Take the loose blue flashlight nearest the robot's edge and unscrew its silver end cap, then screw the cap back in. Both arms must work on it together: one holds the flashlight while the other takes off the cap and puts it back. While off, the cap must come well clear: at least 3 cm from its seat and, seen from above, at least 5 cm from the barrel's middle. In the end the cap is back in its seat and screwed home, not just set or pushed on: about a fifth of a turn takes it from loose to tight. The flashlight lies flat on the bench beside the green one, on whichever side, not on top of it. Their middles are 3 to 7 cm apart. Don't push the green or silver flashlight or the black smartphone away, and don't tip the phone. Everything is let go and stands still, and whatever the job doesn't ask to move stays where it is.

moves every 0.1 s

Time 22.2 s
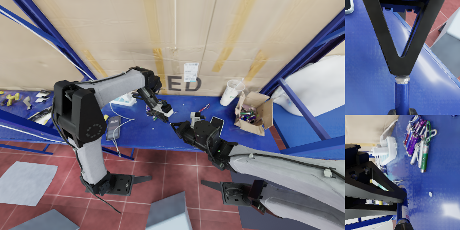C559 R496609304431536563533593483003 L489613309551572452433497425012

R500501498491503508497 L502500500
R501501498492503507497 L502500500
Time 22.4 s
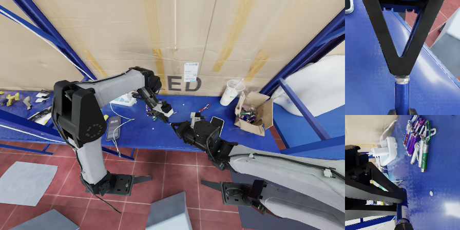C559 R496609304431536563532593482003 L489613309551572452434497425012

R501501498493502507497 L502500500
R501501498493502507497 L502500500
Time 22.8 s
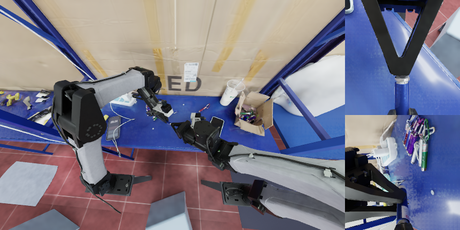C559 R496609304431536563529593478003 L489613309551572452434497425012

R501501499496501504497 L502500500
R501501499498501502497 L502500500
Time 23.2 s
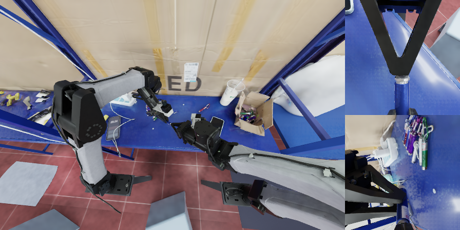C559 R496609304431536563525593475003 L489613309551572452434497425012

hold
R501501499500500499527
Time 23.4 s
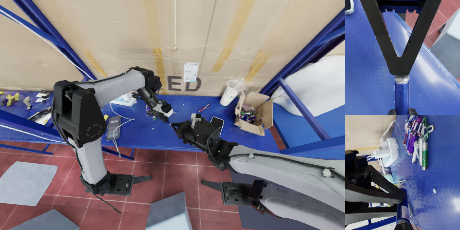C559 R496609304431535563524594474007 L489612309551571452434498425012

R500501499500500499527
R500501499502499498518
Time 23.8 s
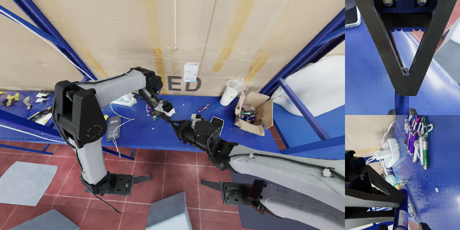C559 R496609304431535563522594472029 L493611308555568452433501426012

R500502499503498496500 L489506503501500506490
R502501498503498496500 L490506501501500506490
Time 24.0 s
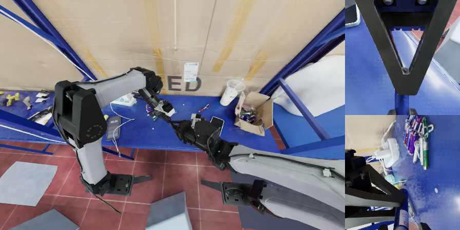C559 R496609304431535563523594474029 L492611308554569452433501426012

R503501497502498497500 L491505501500500505490
R513496488501499498540 L492504501500500504490
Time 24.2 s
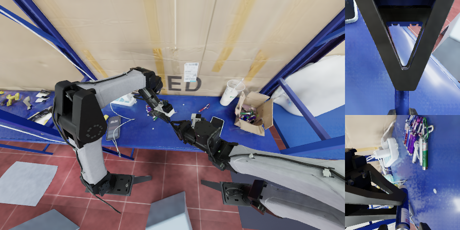C559 R496610304431536563525593475039 L491612309553570452433500426012

R523490480500499498540 L494503500499499503490
R541478473500499495540 L496502499
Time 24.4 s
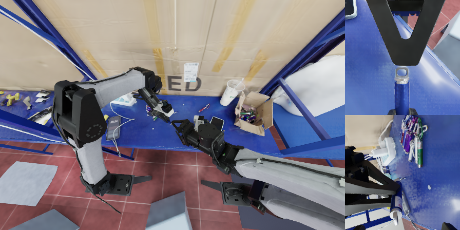C559 R500608300431536563526593475074 L490612309552571453433500426012

R553470472500498492523 L498501498
R567472480498495481512 L499500500499495501490
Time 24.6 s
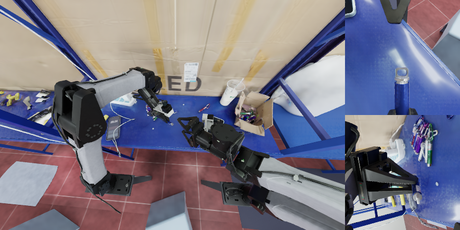C559 R509598298431532565525595480090 L490613309552571452433499426012

R575483486495492469500 L499501502499490502490
R579490490491489459500 L497502508500476503490
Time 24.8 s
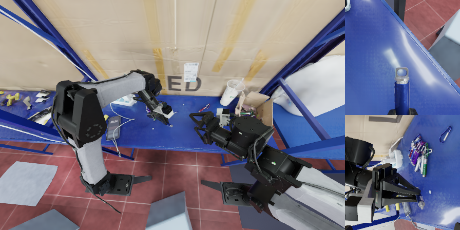C559 R522592300438540567537591480091 L489616307551571451437493423012

R579487487489485455500 L499497518504464503490
R581487481488482453500 L500493528507452503490
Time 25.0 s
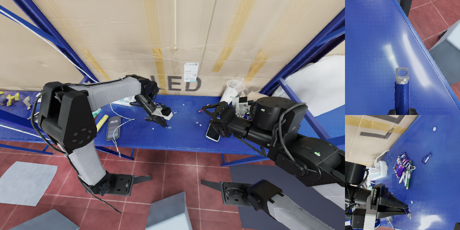C559 R536585304447552567555581480091 L486618306555573459451488413012

R581488476487480453500 L503492539509444503490
R580490474485480454500 L504495545509439504490
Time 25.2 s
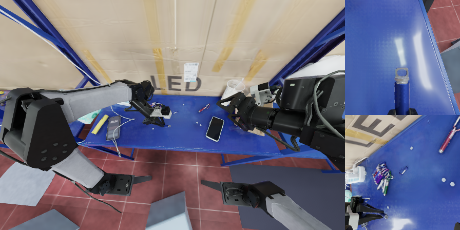C559 R547581305456562565569570480091 L485618306558576470469487406012

R579487474485479455500 L505496550509436504490
R577482475486479457500 L505494553510434504490
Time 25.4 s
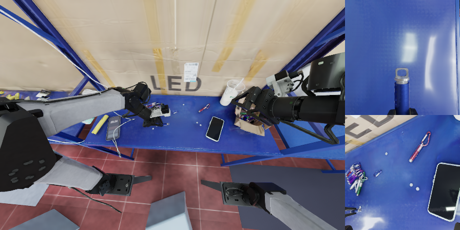C559 R565575305471576559586547482091 L482622310557582492507486401012

R577479477487480457500 L506491553511434503490
R567482477488483462500 L505488551512436502490
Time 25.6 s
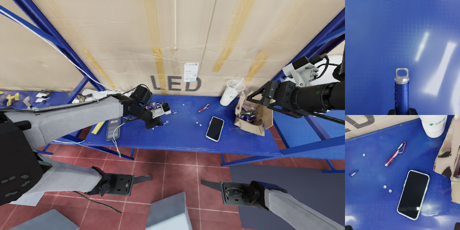C559 R578570306484581556595528486091 L481624313550586509536489407012

R558485478488485466500 L503486550513439502490
R537492478489489476500 L502492545512450501490
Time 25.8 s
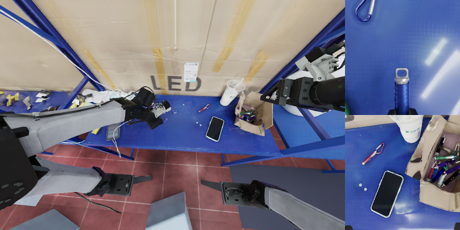C559 R587567305494585553599512491091 L481626316540589523559494420012

R522497481490492484500 L502498540510460501490
R510501482492495491500 L503510532506473501490
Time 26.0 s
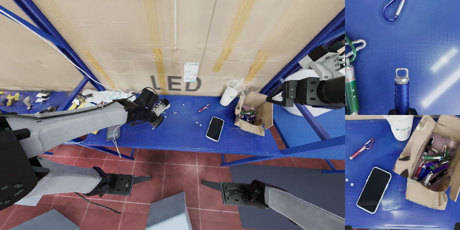C559 R589567304498586550600505496091 L479627319532590529572497431012

R505501485494498496500 L506522526503483502490
R503500487495500498500 L509518523503491501490
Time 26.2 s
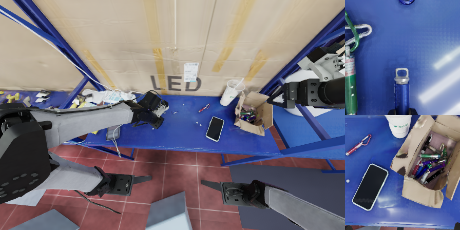C559 R590567303499587549600502497091 L477634319525593527578497437012

R502499488496500499500 L514508523506495499490
R501499489496501499500 L517497525508497497490
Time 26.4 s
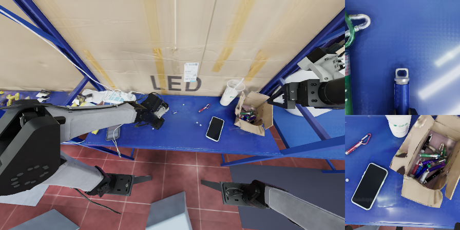C559 R590567303499587549600502498091 L477637320523594526579498438012

R501499489496501499500 L517498523508497497490
R500499491497501500500 L515499521507498497490
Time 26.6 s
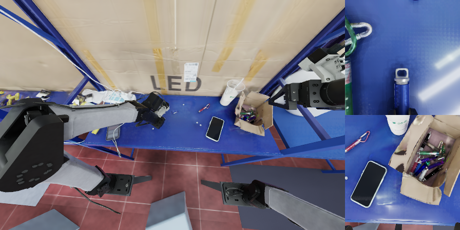C559 R591567302500588548600501497091 L478637321523594526579498439012

R500499493 L513500518507498497490
R500500496 L512499516506498498490
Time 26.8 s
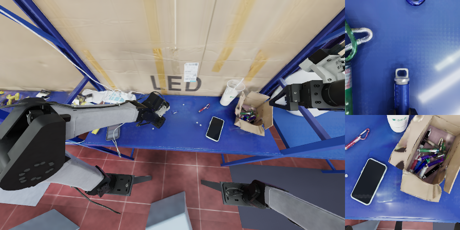C559 R590567301500589546600502497091 L479637322524593527579498439012

R500500498 L511499514506498498490
L510499513506498498490
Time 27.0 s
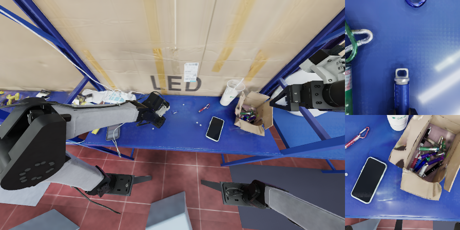C559 R590567300500589546600502497091 L479637322524593527579498439012

L510499513505499499490
L510499513506499498490
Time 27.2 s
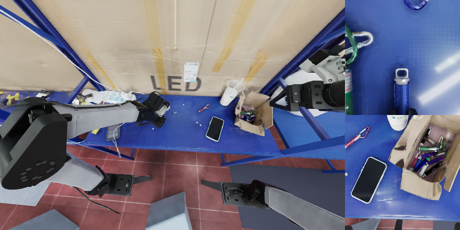C559 R590567300500589546600502497091 L479637323524593528579498439012

L509499512505499499490
L506498508504499499490
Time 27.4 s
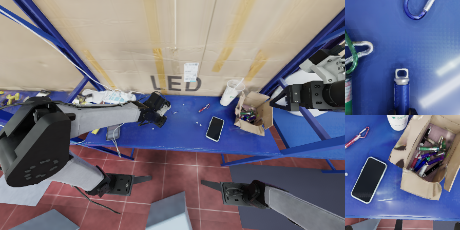C559 R590567300500589546600502497091 L480637324524592530579499439012

L504498505
L503498504
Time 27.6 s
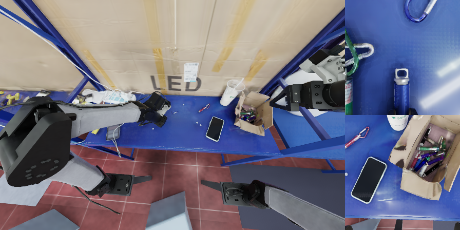C559 R590567300500589546600502497091 L481637324524592531580500440012

L502498504
L502498503
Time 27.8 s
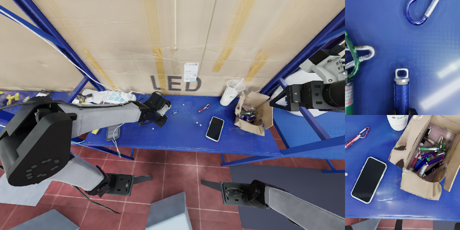C559 R590567300500589546600502497091 L481637325524592532580500440012

L501499502
hold
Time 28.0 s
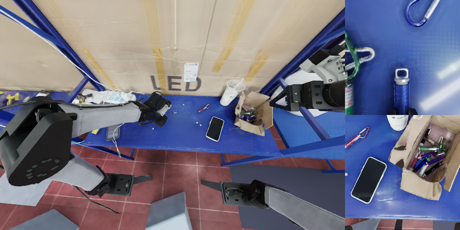C559 R591567300500589546600502497091 L481637325524592532580500440012

hold
hold
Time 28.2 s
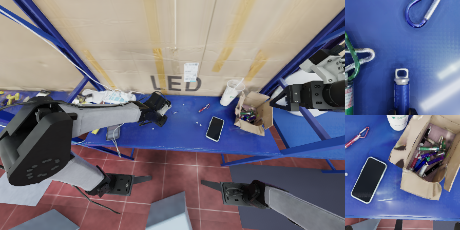C559 R591567300500589546600502497091 L481637325524591532580500440012

hold
L500499500500500499516
L500498500500500500516
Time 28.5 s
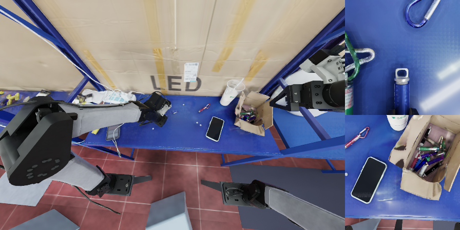C559 R591567300500589546600502497091 L481637325524592532580500440020

L500497500500500500513
L500495500
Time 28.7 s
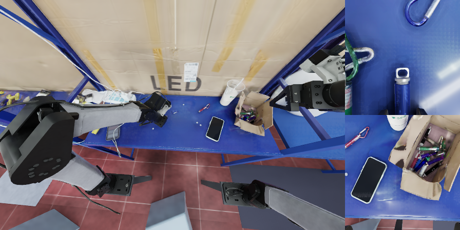C559 R591567300500589546600502497091 L481638325524592532580500440027

L500491499501500499500
L499487498502500498500
L495472494506500495500
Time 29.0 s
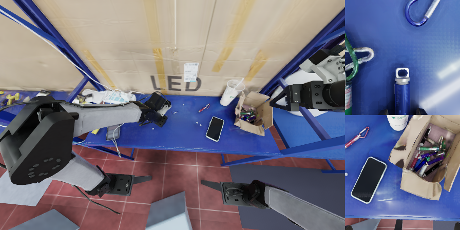C559 R591567300500589546600502497091 L481638325524592532580500440027

L492456489510500492500
L488438484515500489500
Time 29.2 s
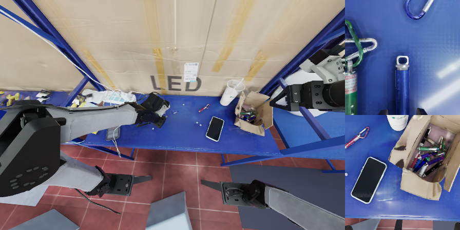C559 R591567300500589546600502497091 L479633322526590535580500440027

L489428484518500486500
L489432485517500487500
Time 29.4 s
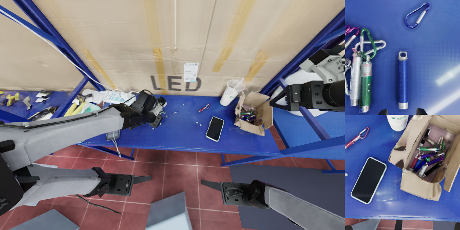C559 R591567300500589546600502497091 L478621320532584544580500440027

L489440485516500488500
L491460488511500492500
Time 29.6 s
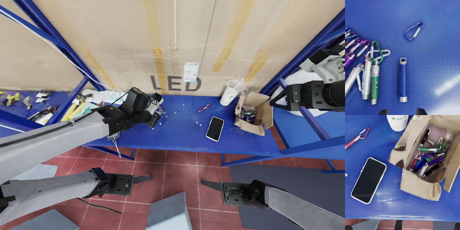C559 R591567300500589546600502497091 L476612319537578551580501440027

L492476489506500495500
L495489493503500497500
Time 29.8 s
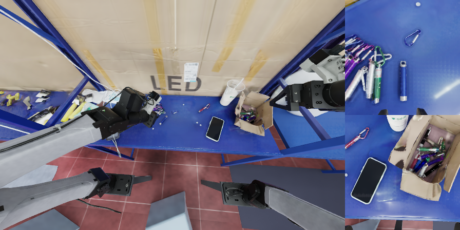C559 R591567300500589546600502497091 L476609318539575553580501440027

L496495494
L496496494
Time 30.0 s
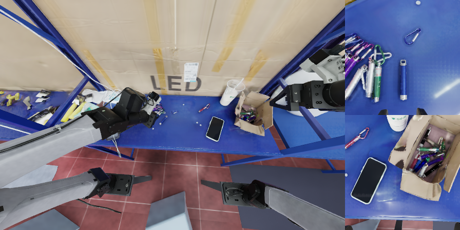C559 R591567300500589546600502497091 L476609318539576553580501440027

L497494495
L497494495
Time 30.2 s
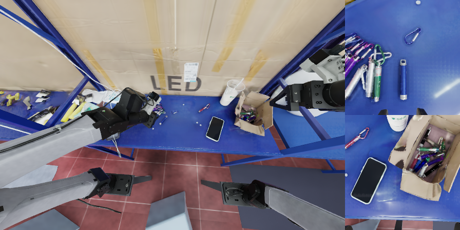C559 R591567300500589546600502497091 L476609318539576553580501440027

L497493495
L498493496
